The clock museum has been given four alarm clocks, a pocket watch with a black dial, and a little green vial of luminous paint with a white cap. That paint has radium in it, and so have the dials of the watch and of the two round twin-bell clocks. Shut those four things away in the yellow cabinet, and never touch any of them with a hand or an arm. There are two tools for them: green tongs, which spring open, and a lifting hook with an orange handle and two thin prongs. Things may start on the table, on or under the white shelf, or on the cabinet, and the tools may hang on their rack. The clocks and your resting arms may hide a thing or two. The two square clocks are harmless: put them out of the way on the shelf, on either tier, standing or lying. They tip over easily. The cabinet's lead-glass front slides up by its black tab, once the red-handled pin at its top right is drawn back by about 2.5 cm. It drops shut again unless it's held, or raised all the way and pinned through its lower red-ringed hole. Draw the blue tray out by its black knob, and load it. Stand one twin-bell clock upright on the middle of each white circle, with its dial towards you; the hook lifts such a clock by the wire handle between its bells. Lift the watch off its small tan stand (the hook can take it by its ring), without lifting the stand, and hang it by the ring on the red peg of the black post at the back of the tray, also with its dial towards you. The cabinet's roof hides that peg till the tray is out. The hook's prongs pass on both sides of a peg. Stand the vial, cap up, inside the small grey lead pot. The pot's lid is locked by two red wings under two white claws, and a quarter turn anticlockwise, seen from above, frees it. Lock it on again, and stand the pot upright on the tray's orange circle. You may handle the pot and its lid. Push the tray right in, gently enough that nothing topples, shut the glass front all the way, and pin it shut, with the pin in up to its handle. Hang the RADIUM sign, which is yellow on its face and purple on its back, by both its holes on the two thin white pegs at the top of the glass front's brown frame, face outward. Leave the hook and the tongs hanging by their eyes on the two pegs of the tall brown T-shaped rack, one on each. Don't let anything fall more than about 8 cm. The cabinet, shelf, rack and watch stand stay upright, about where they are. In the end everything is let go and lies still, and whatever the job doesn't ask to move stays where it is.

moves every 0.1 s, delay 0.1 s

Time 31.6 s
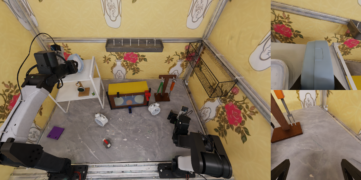C550 R578685350526538589595508469092 L412601384502536593598481506039

L499492496504501500490
L499492495503501500490
L500498498501501500490
L502505501499501500490
L502505501499501500514
L501504501
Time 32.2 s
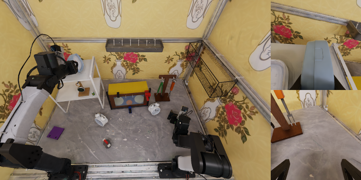C550 R578685350526538589595508469092 L412601384502535594598481505039

L501504501
L501503500499501500489
L501502500499501500489
L501502500499501500493
L501502501
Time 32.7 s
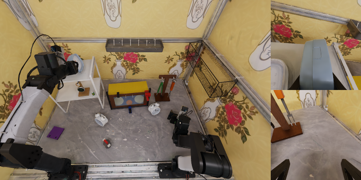C550 R578685350526538589595508469092 L412602384502536593598481505041

L501501501
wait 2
L501501501
L501501501500501500504
L501501501
L501501501500500500527
L501500500500500500525
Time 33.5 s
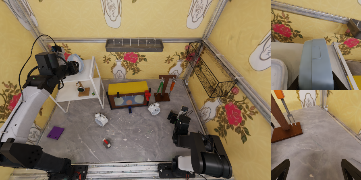C550 R578685350526538589595508469092 L413603384502536593598481505050

L500499500500500500514
hold
L500498500
L500497499
L500496499
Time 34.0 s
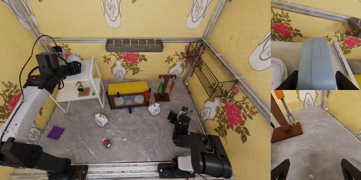C550 R578685350526538589595508469092 L413603384502537593598482505069

L500496499
L500496499
L500495499
L500496499
L500496499
L500496499
L500496499
L500496499
L500496499
L500496499
L500496499
L500496499
R492504495494500499495 L499496483499500500500
R483507490488501499495 L499497467496500500500
R462490492491495497486 L496495449495493500500
R447473497495491496489 L493493439494486500500
R437463499498488495483 L515504446492486500494
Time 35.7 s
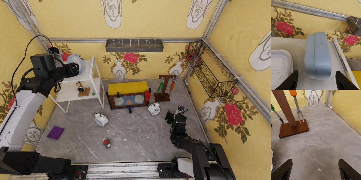C550 R569682350521540589597505475080 L412601375500538592598482507069

R434461500498487495488 L536519457489488500494
R434463498498487495482 L554541475486491502491
R435464498498487495488 L558555487484491504494
R440470499497489496485 L556556494489490505492
R445475501497490496491 L555553497495490504495
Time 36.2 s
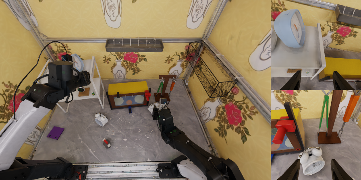C550 R537662351498535594600502502053 L435605361498546589598484510058

R462485502497494496492 L550555495498491505493
R476491500498496495500 L546554495501491505495
R492496499498499496500 L543558495501492506493
R499497500499501497500 L543562495501493508495
R501498500500501499500 L538557495501494508495
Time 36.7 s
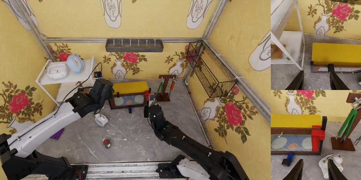C550 R522656352489536593599499512043 L460628357493551586599494511047

R502498500 L533551495501495508500
R501498500 L520536497501496506500
R501498500 L511525498501496505500
R501498500 L501514500501495503500
R501498500 L497509500501495503500
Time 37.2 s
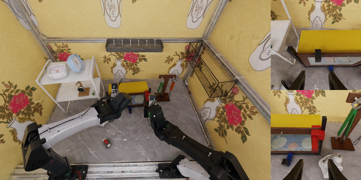C550 R522656352489536593599499512043 L473644354490552585599501511043

R501498500 L496506500500497503500
R501498500 L496503500500498502500
L496503500
L496503500
L496504500499499503500
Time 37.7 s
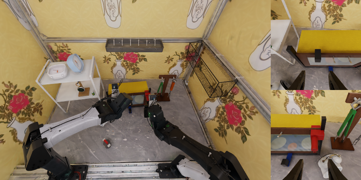C550 R523656352490536593599499512043 L473645355490551585599501512043

L496504500499499503500
L496504499
R499498500 L497504499
R499498500 L497504499
R500498500 L497503499
R500498500 L497504499
R500498500 L497504499
R500498500 L496504499499499503500
L496504499
R500498500 L497504499
R495492512504498504500 L500509509501500501500
R490487524508496507500 L503515519502501500500
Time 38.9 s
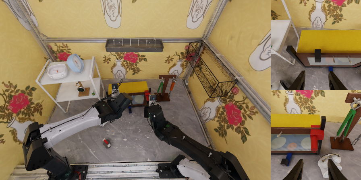C550 R523656352490536593599498512043 L473644355490551585599500512043

R489494531507497506500 L501522525
R492502533505498504500 L498529527
R494505529503498503500 L497527524498500503500
R496504526503498503500 L498522520
R497502522503499502500 L499514517
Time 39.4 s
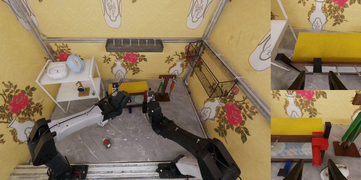C550 R521658361488534593599500513043 L473650363490550586599500512043

R497502519 L500507516500500500500
R498501513 L500504511
R499499509 L501503507
R501501503500500501500 L501502502
R502505500499500501500 L500502499
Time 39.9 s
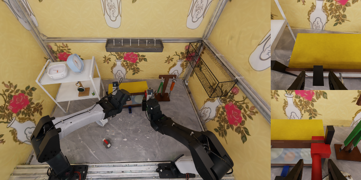C550 R520659366488533594599500513043 L472652367490549586599499512043

R502506500 L500503499
R502506499 L500503499
R502506500 L499503499
R502506500 L499503500
R502506500 L499503500
R502506500 L499503499
R502506500 L499503499
R502506500 L499503499
R502506499 L499503499
R501506499 L499503499
R501505499 L499503499
R500504499 L499503500
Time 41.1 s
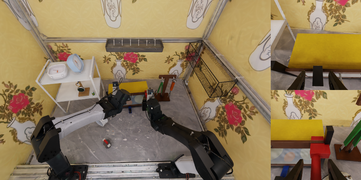C550 R520659366488533594599501513043 L472652367490549586599499512043

R501505499 L499503500
R501504499 L499503499
R501504499 L500503499
R500504499 L500503499
R501504499 L499503500
R501504499 L499503500
R501504499 L499503500
R501504499 L499503499
R501504499 L499503500
R500504499 L499503499
R500502500499500500495 L499503499499500501495
R500501501500500500495 L500503499499500501495
R499500501500500500491 L499503499499500501491
R499500501500500500491 L499503499499500501491
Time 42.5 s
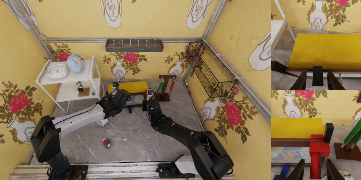C550 R521660365488534593599501513037 L472652367490549586599499512038

R499500501500500500491 L499503500499500501491
R499500501500500500491 L499503499499500501491
R499500501500500500491 L499503499499500501491
R499500501500500500491 L500503499499500501491
R499500500500500500491 L500503499499500501491
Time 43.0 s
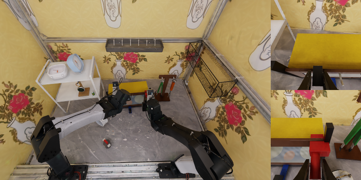C550 R521660365488534593599501513020 L472652367490549586599499512021

R499499500500500501492 L499503499499500501491
R499499500500500501493 L498503500499500502492
R498499500500500500495 L498503500499500502495
R498499500500499500495 L498503499499500502495
R498499500500499500506 L499503499499500502506
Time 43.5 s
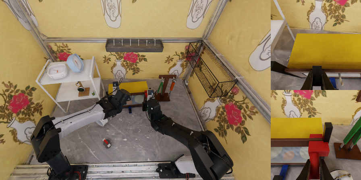C550 R521660366488534593599501512016 L472652367490549586599499512016

R498499500 L499503499
R498499500 L498503499
R498499500 L498503499
L498503499
L498503499
L498503499
L499503499
L499503499
L499503499
L498503499
L498503499
L498503500
R502500493500501499500 L501495502502499499500
R504501486499501499500 L503488505505499496500
R506501482 L503488505505499496500
R506502478 L503488505505499496500
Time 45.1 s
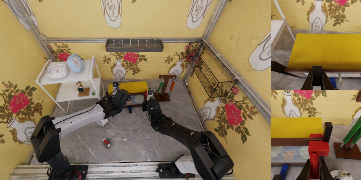C550 R521660365488534593599501512016 L472652367490549586599499512016

R505501480 L502489504504499497500
R504501482 L500490503504498498500
R503501487 L500490503504498498500
R503501491 L500490503504498498500
R502500496501500501500 L499490503504498498500
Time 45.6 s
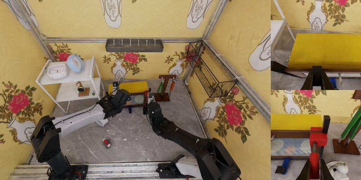C550 R522660359489535593599500512016 L472652367490549586599499512016

R501500499 L499490504504498498500
L499490503503498498500
L500490503503498498500
L500490503504498498500
L500490503503498498500
L499490503503498498500
L499490503503498498500
L500490503504498498500
L500490503504498498500
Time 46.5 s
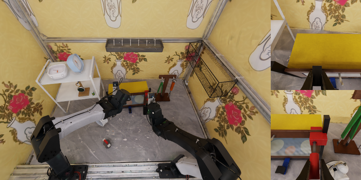C550 R522661359488535593599500512016 L472652367490549586599499512016

L500490503503498498500
L499490504503498498500
L499490503503498498500
L500490503503498498500
L500490503504499498500
L497477500502499499500
L494465497
L494451496
L494442495
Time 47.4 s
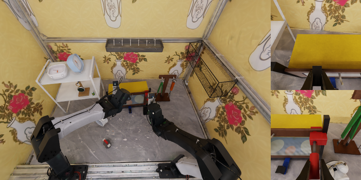C550 R522660359488534593599500512016 L472650367490550586599500512016

L495443497501499500500
L497448498500499502500
L496448498
L496450498
L496450499502499500500
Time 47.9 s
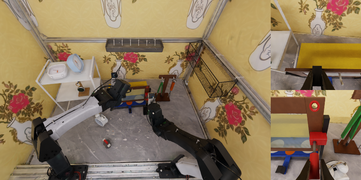C550 R522660359488534593599500512016 L472634367489551585599500512016

L498449500503500499500
L498455501504500499500
L499460501504500498500
L500465502505500497500
L501467503505500497500
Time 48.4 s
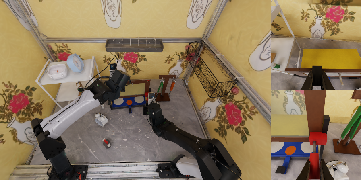C550 R522660359488534593599500512016 L473621367489551585599500512016

L501474503505500497500
L502479503505500497500
L501485503505499497500
L501488503504499497500
L501488503504499497500
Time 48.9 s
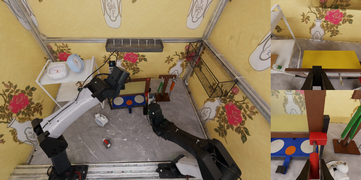C550 R522660359488534593599500512016 L473617367490551586599500512016

L501488503504499497500
L501488503504499497500
L501488503504499497500
L501489503504499498500
L501489503504499498500
L501490503504499498500
L500490503504499498500
L500490503504499498500
L500490503504499498500
L501490503504499498500
L501490503504499498500
L501490503504499498500
L500490503504499498500
L500490503504499498500
L500490503504499498500
R497495506501499501500 L500494502502500499500
R494491512502497501500 L500498500501500500500
R494491515502498501500
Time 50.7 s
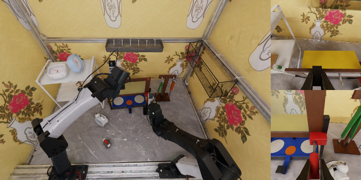C550 R522660359488534593599500513016 L473617367490551586599500512016

R494492518503498501500
R494492517503498501500
R494492517503498501500
R494493516503499501500
R495493516503499500500
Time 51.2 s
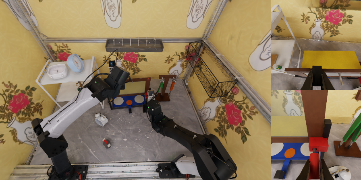C550 R521660363488535593599501513016 L473617367490551586599500512016

R496493512503499500500
R496493509503499500500
R498497505
R499501502502501500500
R499501502
R499501502
R500501503
R500501503
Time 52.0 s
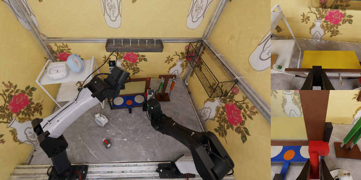C550 R521660365488535593599501512016 L473617367490551586599500512016

R500501502
hold
hold
hold
R500501502
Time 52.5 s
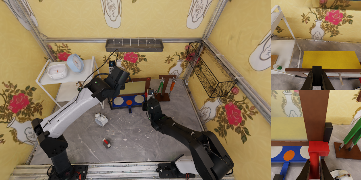C550 R521660366488535593599501512016 L473617367489550586599500512016

hold
hold
hold
R500501501500500500525 L501508499497501501500
R500501501500500500525 L501516497494502503500
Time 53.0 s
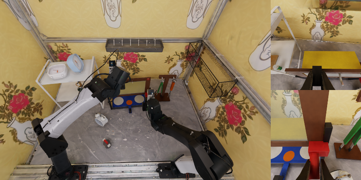C550 R521660366488534593599502512020 L473617367489550586599501512016

R505504489497501498515 L501516497494502503500
R509509477493502496500 L502516497494502503500
R510503466494501496500 L502516497494502503500
R508495461496501498500 L502516497494502503500
R507495468497501499500 L502515497494502503500
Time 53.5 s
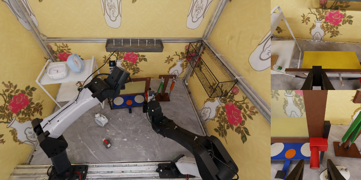C550 R521658361488533594599501513040 L473617367489550586599501512016

R506500477497501499500 L502516497494502503500
R507510486495501497500 L501516497494502503500
R507515491494502497500 L501515498494502503500
R505512495495501497500 L501516497494502503500
R503509498496501498500 L502516497494502503500
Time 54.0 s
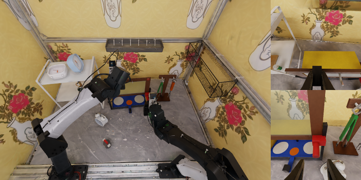C550 R522654355487531594599502513040 L473617367489550586599501512016

R503508498496501498500 L503515497494502503500
R503508498496501498500 L502515497494502503500
R503508498496501498500 L502515497494502503500
R503508498496501498500 L502515498494502503500
R503508498496501498500 L502516498494502503500
R503507498497501499500 L502515498494502503500
R502505498 L502515497494502503500
R502502499 L502515497494502503500
R502502499 L502515497494502503500
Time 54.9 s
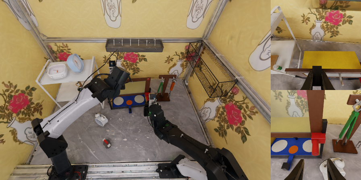C550 R522656355487533594599501513040 L473617367489550586599501512016

R501502499 L502516497494502503500
L502516497494502503500
L502515498494502503500
L502515498494502503500
L502515498494502503500
L502515497494502503500
L502515497494502503500
L502515497494502503500
L502515497494502503500
L502515497494502503500
L502515498494502503500
L502514498495502503500
L502513498495502503500
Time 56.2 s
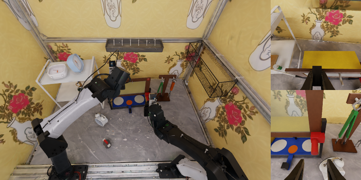C550 R522656354488534593599501512040 L473617367489550586599501512016

L502513498495502503500
L502513498495502503500
L502514498495502503500
L502513498495502503500
L501513498495502503500
L502513498495502503500
L502513498495502503500
L502513498495502503500
L502513498495502503500
L501512498495502503500
L502511498496502502500
L501511498496502502500
L502511498496502502500
L501510498496502502500
L502511498496502502500
L502510498496502502500
L502510498496502502500
L502511498496502502500
L502510498496502502500
L502510498496502502500
L502510498496502502524
L502510498496502502524
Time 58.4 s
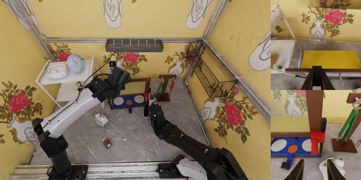C550 R522656354488534593599501512040 L473618367489551586599501512020

L501510498496501502515
L498506498
L497503498
L497500498
L492487488502496499500
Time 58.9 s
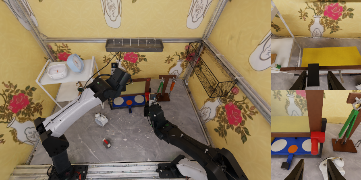C550 R522656354488534593599501512040 L474621367490554584600504509039

L486476477504493499500
L489468470505494498500
L493460465507495496500
L493461470507496495500
L490465477507496495500
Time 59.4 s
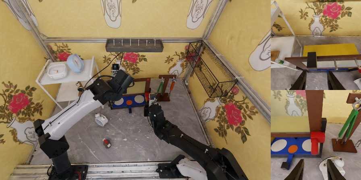C550 R522656354488534593599501512040 L476618360490553584599506509039

L486473486506495496500
L485479491505495496500
L488485495504496497500
L492489498503496497500
L491489498503496497500
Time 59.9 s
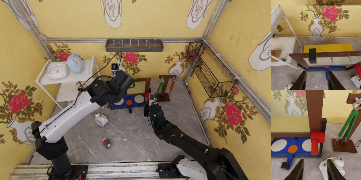C550 R522656354488534593599501512040 L476615357490552585600504509039

L491488498503496497500
L492489498503497497500
L492489498503497497500
L493489498503497497500
L493489497503497497500
L493489497503497497500
L493489498503497497500
L492489498503497497500
L493489498503497497500
L493489497503497497500
L493489497503497497500
L493489498503497497500
R500515491496504500500 L492489498503497497500
R499531482491508500500 L493489497503497497500
R484546472488506500500 L493489497503497497500
R472553467486504499500 L493489497503497497500
R454550481488502500500 L492489498503497497500
R442542497491502501500 L492489498503497497500
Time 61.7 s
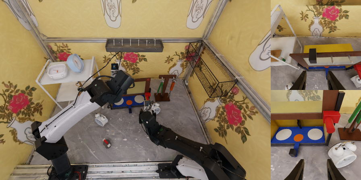C550 R513668345487543589599502513040 L476614357490552585599504509039

R445534511494504501500 L493489498503497497500
R447524518497504502500 L493489497503497497500
R465516515499504501500 L493489497503497497500
R479514511499504499500 L493489498503497497500
R492507507500503499500 L493489498503497498500
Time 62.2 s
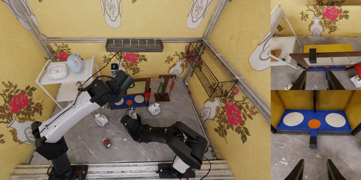C550 R493685346488554583599500514040 L476614357490552585599504509039

R497502506500503499500 L493489498503497498500
R499499505501502500500 L493489498503497498500
R498497505 L493490498503497498500
R499498505 L493490498503497498500
R499498505 L492490498503497498500
R499498505 L492490498503497498500
R499498505 L492490498503497498500
R499498505 L493490498503497498500
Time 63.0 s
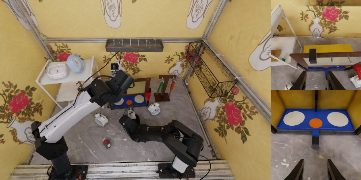C550 R492685346489554583599500514040 L476614357490552585599503509039

R499499504 L493490498503497498500
R501502503 L493491498503498498500
R502504501 L493491498502498498500
R502503500 L494491497502498498500
R502503500 L494491497502498498500
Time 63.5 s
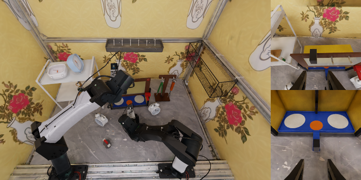C550 R491684347489553584599500513040 L476614357490552585599503510039

R502503500 L494491497502498499500
R502503500 L494491498502498499500
R502503500 L494491498502498499500
R502503500 L494491498502498498500
R501503500 L494492498502498499500
R501503500 L494492498502498499500
R501503500 L494492498502498499500
R501502500 L495492498502498499500
L495492498502498499500
R501502500 L495492498502499499500
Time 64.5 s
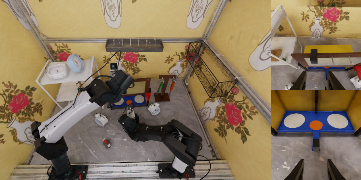C550 R491685347489553584599500512040 L475614357489552585599503511039

R501502500 L495493499
R501502500 L496494499
R501502500 L496494498
L496494498
L496494498
L496494498
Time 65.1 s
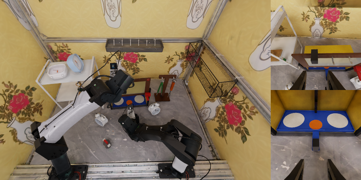C550 R491685347490553584599499512040 L475613357489552585599503511039

L496494498
L496494498
L496494498
L497495498
L497497499
L498498500
L498498500
L498498499
L498498499
L498498500
L498498500
L498498499
L499498499
L498498499
R495502510501499503500 L498498500
R490504519501497505500 L498498500
